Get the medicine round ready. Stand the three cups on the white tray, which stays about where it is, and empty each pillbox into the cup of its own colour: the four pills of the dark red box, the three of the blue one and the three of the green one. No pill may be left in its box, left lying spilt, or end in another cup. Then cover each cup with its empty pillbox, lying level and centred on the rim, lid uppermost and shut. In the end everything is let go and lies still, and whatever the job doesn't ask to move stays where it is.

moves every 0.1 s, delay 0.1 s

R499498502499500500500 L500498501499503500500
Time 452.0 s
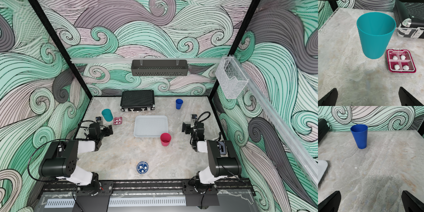C550 R563706383498545589600501502093 L401714375489556582599497515093

R499496504497499500500 L500496501498505501500
R496490512495499500500 L499489504495512502500
R494481522494498500500 L496480508493517503500
R492475532494498499500 L494468515492522503500
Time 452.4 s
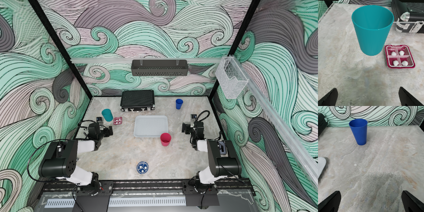C550 R562706385497550586600501503093 L400714375494560580600498508093

R489478534493498499500 L497466517490526504500
R488488533490498499500 L499472515487529504500
R488499531488498499500 L500478512484531503500
R490503531487499499500 L500486510482531502500
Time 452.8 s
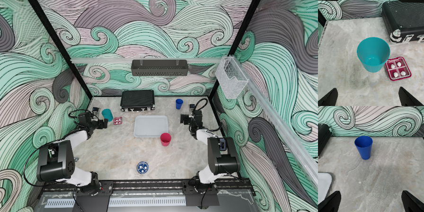C550 R558697398495553584600501506093 L395699386508563577599503487093

R491501532488500498500 L501491508481531502500
R490499534490500498500 L503495505481531502500
R490499534490500498500 L505496503481531501500
R491502532490500498500 L507502499482529501500
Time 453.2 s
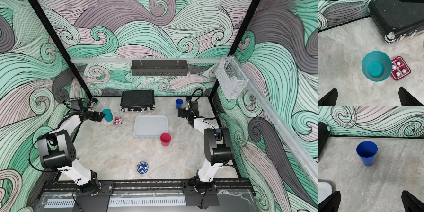C550 R555696409494561579600500508093 L392693395524574563592504461093

R493504528490500498500 L508506494484526500500
R494505521491500499500 L510509489486521499500
R495507516492500499500 L509509487488516498500
R496507514492500499500 L507506488491511497500
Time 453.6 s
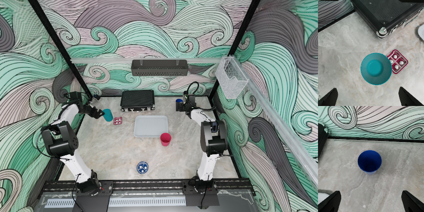C550 R553696418494566575600500508093 L392693397533581548582501442093

R496506513493500499500 L506503490494508497500
R496505511495500499500 L505502492495506497500
R496505509495499499500 L504501494496505497500
R497504507496499499500 L503500496497504497500
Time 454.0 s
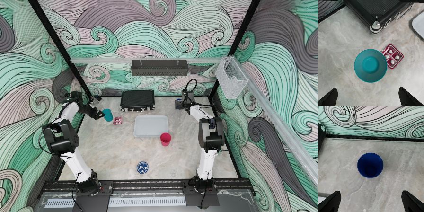C550 R552697421494570571600500509093 L393695395535583543578499438093

R497504509497499499500 L503500496498503497500
R497504509497499499500 L503499497498503497500
R497504509497499499500 L503499497499502497500
R497503507497499499500 L502499498499502497500
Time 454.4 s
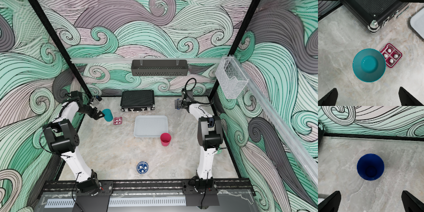C550 R552698424494572569600500509093 L393694395537584541577498436093

R497503504 L502500498
R497502503
R497501503
R497501504
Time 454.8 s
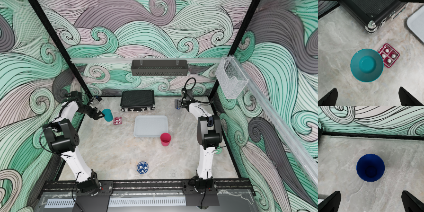C550 R552699424494573568600500509093 L394695394539583540576495435093

R497500504
R497500504
R499500502
hold
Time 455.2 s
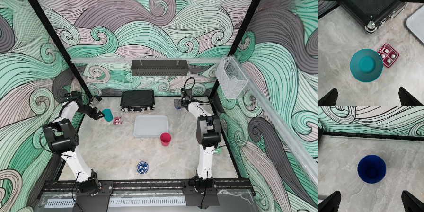C550 R551699425494573568600499510093 L394694394539583540576495435093

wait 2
R501503502 L500503502
R501507504 L500506504
R500516510 L501515509
R500524515 L502522514
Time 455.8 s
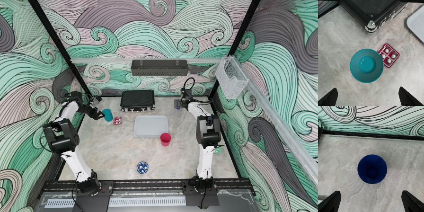C550 R551701425494575566600499510093 L394696395539583539576495435093

R500525520 L506527516
R500521521503501500500 L507526515
R500513521504501500500 L509522512
R500502517505501500500 L507517507
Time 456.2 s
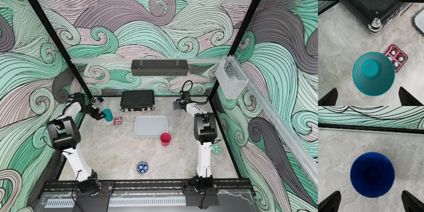C550 R550712429494577564599499510093 L394703400539583540575496434093

R500499516506501500500 L506517504
R500499514505501500500 L505517503498498500500
R500501514504501500500 L506518502498498500500
R500503513503500500500 L506518501497498500500
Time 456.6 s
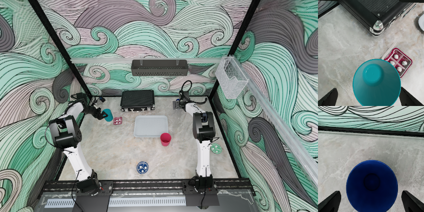C550 R550713433494575566600499510093 L395705402540582541575497434093

R500504511 L506517500497498500500
R500502509 L504515500497498501500
R500501509 L504515499497498501500
R500501509 L504515499497498501500
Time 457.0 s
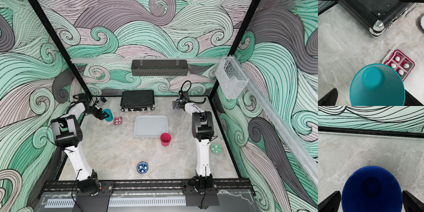C550 R550715435495575566599499510093 L397707403540582541575496434093

R500500508 L503513498497498501500
R501499506 L502512497497498501500
R501498504 L502511496497498501500
R500497504 L501511496497498501500
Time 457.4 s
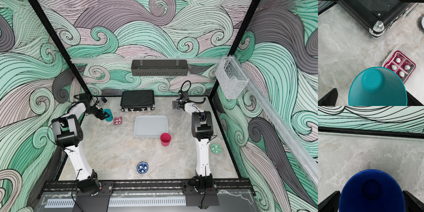C550 R550716436495575566599498510093 L397708404540582541575497434093

R501497504 L501511496497498501500
R501497504 L501511496497498501500
R501498504 L501509496497498501500
R501499502 L501506498
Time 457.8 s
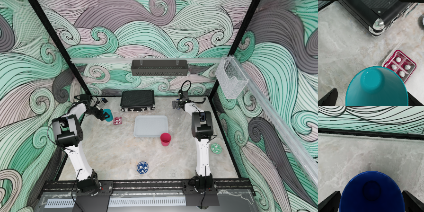C550 R550715436494574567599498510093 L398710403539583540576495435093

R501500501 L500503499
hold
hold
R500502499
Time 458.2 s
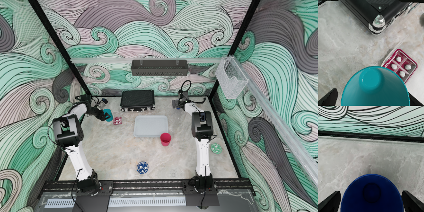C550 R550715437494573568599498510093 L398711403538583540577495436093

R500502499
R500502499
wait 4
R500501499500500500460 L500499500500500500466
R500501499500500500460 L500499500500500500466
R500501499500500500479 L500499500500500500481
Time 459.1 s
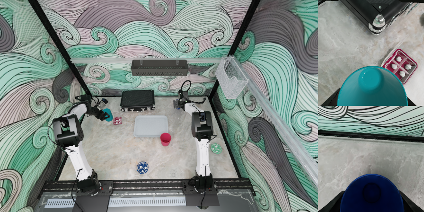C550 R550715437494573568599498510062 L398711403538583540577495436068

R500501499499500500492 L500499500500500500492
R500501499499500500492 L500499500500500500492
R500501499500500500492 L500499500500500500492
R500496499 L500496500
R500492499499500500490 L500493500
R500480499 L500485500
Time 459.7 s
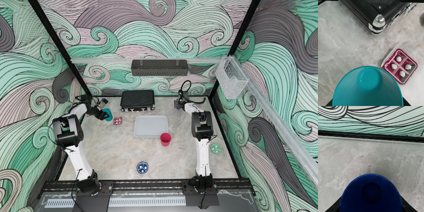C550 R550715437494573568599498510062 L398711403538583540577495436068

R499467498 L500476500
R495459494500497500490 L500468502
R491453490502495500490 L499461504503500501490
R483454480503492500490 L499464504503500501490
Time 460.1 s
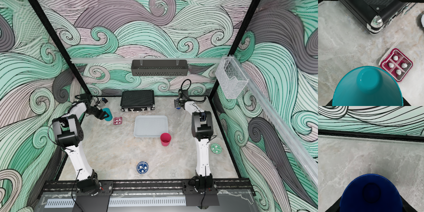C550 R550713436495576565599498511062 L398707402539584538577493436068

R476453474504490501490 L499469502503500501490
R468461467504489501490 L500475501503500501490
R465470465503489502490 L500478501503500501490
R465477465503490502490 L499479503504500501490
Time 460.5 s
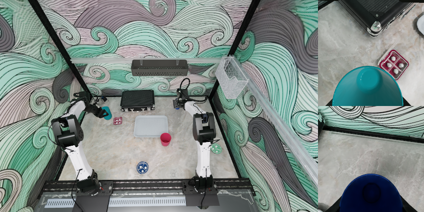C550 R543706427490576564598497519062 L398705402539585536577492436068

R467478467504491502490 L499478504505500501490
R469476469505492502490 L499478505506500501490
R469474471507493503490 L499478506506500501490
R469474472507493503490 L499478505505500501490
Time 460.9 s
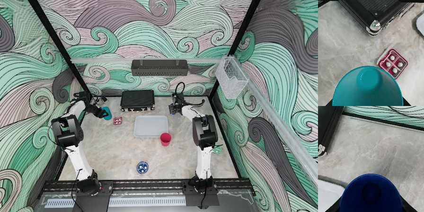C550 R533707415485578561596498527062 L398704402539585536577492436068

R469476471507494503490 L499481505505500501490
R470478472507494503490 L500487502503500501490
R471480471506495503490 L501497500
R472482472506495503490 L500503499
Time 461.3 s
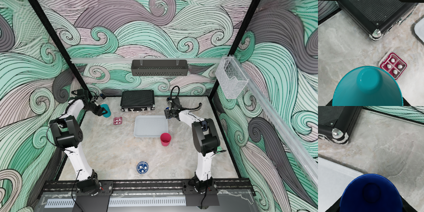C550 R523707404479577560593498536062 L397698403538583541577497436068

R472483472506495503490 L500505499
R473486472506495503490 L500505499
R475488474506495503490 L500505499
R484486483506497503490 L501505499
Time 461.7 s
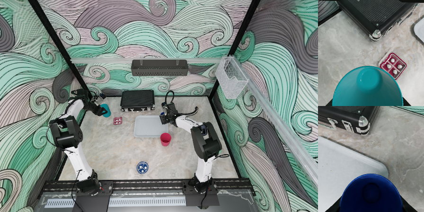C550 R514708393474577558590498543061 L397698403538583541577497436068

R488490489506499503490 L500505500
R490492493506499503490 L500505500
R491495493506499503490 L500505500
R492491495505500503490 L500505499
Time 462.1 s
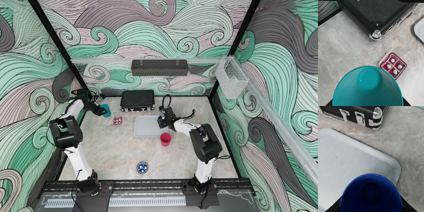C550 R511712389472577557589498546061 L397698403538583541577497436068

R494491498505500503490 L500505500
R496492501505501503490 L500505500
R498495501505501503490 L500504500
R498498500504501503490 L500504500
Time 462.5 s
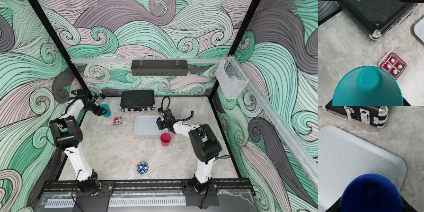C550 R509713388471576558588498547061 L397698403538583541577496436068

R498499500503501502490 L500504500
R498498501503501502490 L500503500
R498500501502501502490
R499503500
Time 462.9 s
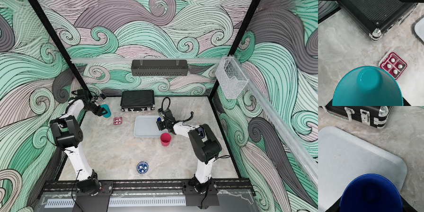C550 R509713388470574560588498547061 L397699403538583540577496436068

R499504499
R499502499
hold
hold
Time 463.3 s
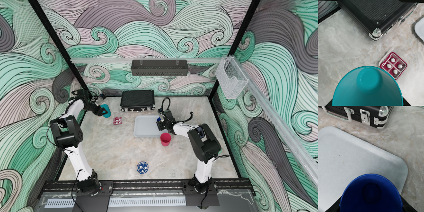C550 R509714389469574560588498547061 L397699403538583540577496436068

hold
hold
hold
hold
hold
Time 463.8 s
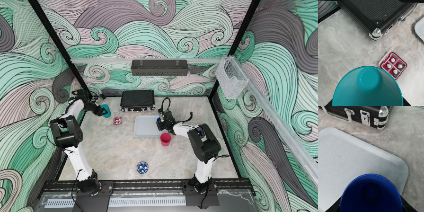C550 R509714389469573561589499547061 L397699403538583540577496436068

hold
hold
R501500499500500500520 L500499495
R501500499500500500520 L500498491
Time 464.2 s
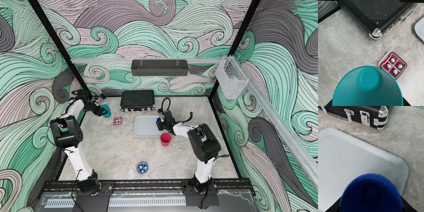C550 R509714389469573561589499546066 L397699403538583540577496436068

R501500499500500500515 L502496480500498500490
R500497501 L504490470501497500490
R501493498 L509481465504496501490
R503490495 L512473468507496501490
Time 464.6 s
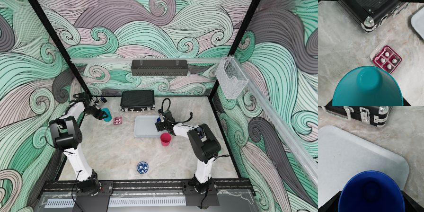C550 R509715388470574560589499546081 L400703394539585535577491437068

R507481487 L518474473507495502490
R510471481 L524480476506495501490
R512464475500499500500 L529486478504495501490
R513464471499498499500 L531488480504494501490
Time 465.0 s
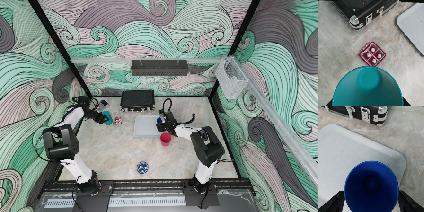C550 R511708383469573561589499546081 L408698384537585538579493439068

R513473465496497497506 L532488486504494501490
R513481459494496496506 L533489490505493501490
R513488455493496496507 L533490496505493500490
R513491453493495495500 L533491498505492500490
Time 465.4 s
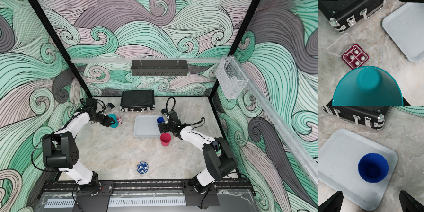C550 R515699374469574560588499548088 L421697378536585539580494441068

R513493452493495495500 L533492503505492500490
R513493452493495496500 L534492506505491500490
R513496451493495496500 L534492511505491500490
R513498451493496495500 L533493513505491500490
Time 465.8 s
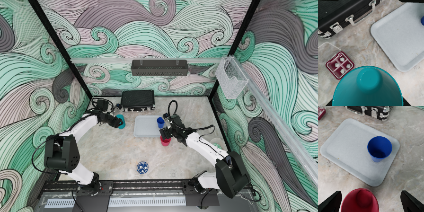C550 R518694360468576556586499551090 L434697378534585540582494443068

R511504453492495495500 L531495518504491500490
R511508457491495494500 L531496523504491500490
R510513467491497494500 L531495528505491500490
R507514476492497495500 L532493530506492500490
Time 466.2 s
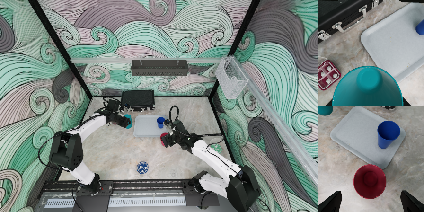C550 R520694348468580550583498556090 L446699380531586540584495446068

R505511485494498496500 L532493531506492499490
R505506491496499498500 L531494532506492499490
R503502495 L530496532506492499490
R502501496 L528497531506492499490
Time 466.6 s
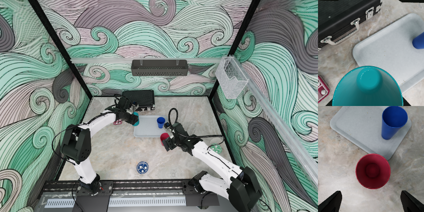C550 R521697345469583547582498557090 L458701387530586541586495449068

R502501496 L519496525505493499490
R502501496 L514499522505493499490
R502500497 L510501519505494499490
R501500498 L510503519505495499490
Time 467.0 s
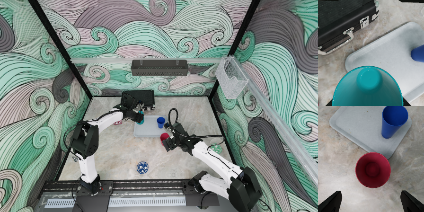C550 R521697344470584546582498557090 L465704391528586543588495452068

L507501517505496499490
L506499515506497499490
L504497514507497499490
L503498514507497499490
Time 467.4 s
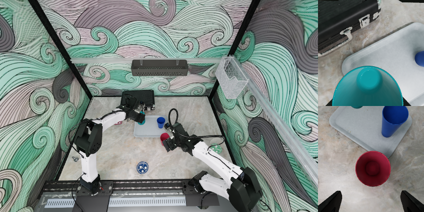C550 R521697344470584545582498557090 L466707392527586543588496454068

L502501512506498499490
L501505510504498499490
L500505508503498500490
L499506506503498500490
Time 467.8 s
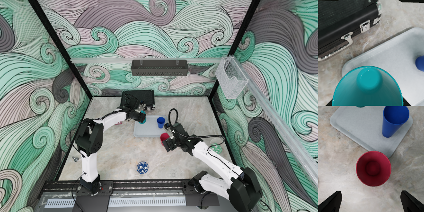C550 R521697344470584545582498558090 L467708394527585545589496454068

L498506505503498500490
L498504505503498500490
L498503505503498500490
L498502505503498500490
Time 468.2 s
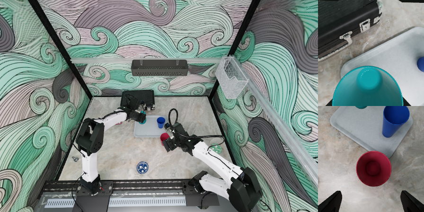C550 R521697344470584545582498558090 L468709394527585545589496454068

L498502504503498500490
L498502504503498501490
L498502503
L498501503
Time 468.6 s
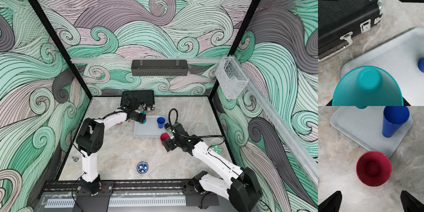C550 R521697344470584545582498558090 L467709395527584546589497455068

L499500503
hold
hold
hold
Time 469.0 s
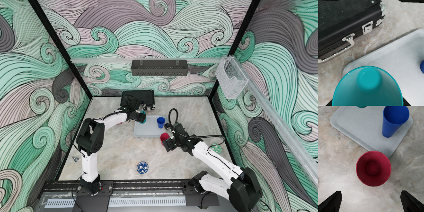C550 R521697344470584545582498558090 L467709396526584548590498456068

hold
hold
R499503502 L500500499499501500520
R498507504 L500501499499501500520
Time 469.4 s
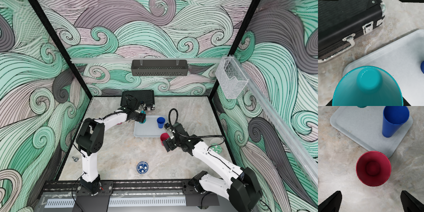C550 R521697344470584545582498558090 L467709396526584548590498456072

R496517509 L500500499499501500515
R494526513
R491533518 L499496496
R487533521 L498492494
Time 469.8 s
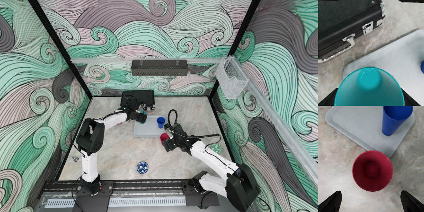C550 R521705346471585543582498557090 L467709396526584548590498456087

R485527523504500502500 L494482487
R484522523505500502500 L491472481500500499500
R486513519505500503500 L487464472503500498500
R488507515504500502500 L486459468506500497500
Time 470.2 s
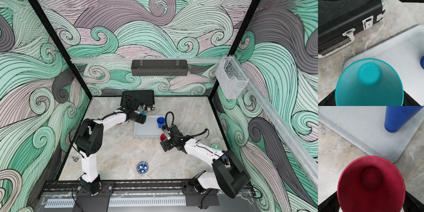C550 R518714351471585543582498557090 L465707391525585547590498456087

R492503510503500502500 L487464463507500496500
R495502506 L489472463508500496500
R497501504 L493479461508499495500
R497502502 L496482461509499495500
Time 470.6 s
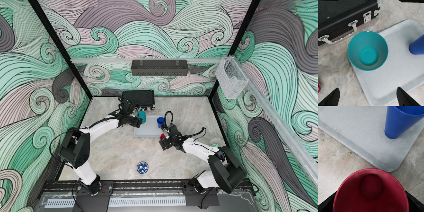C550 R516714353470584546582498557090 L460701378528582550589497455087

R498503501 L497481463510498495500
R498503501 L497481464510498495500
R498503501 L498482465510497495500
R499502500 L498484464510497495500
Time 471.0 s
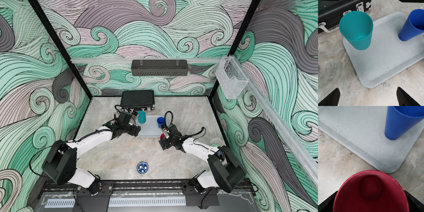C550 R516715353470584546582498557090 L460699363530578554589498454087

L498487463509496496500
L497489463509496496500
L497490464508495496505
L497492464508495496505
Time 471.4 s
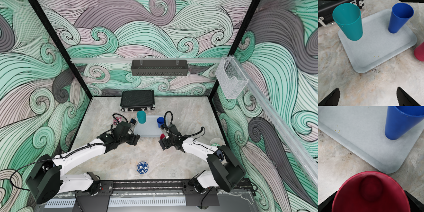C550 R516715353470584546582498557090 L460698349533574559588499452089

L497493464507495496500
L495495463507494496500
L494497463506493497500
L492500463506493497500
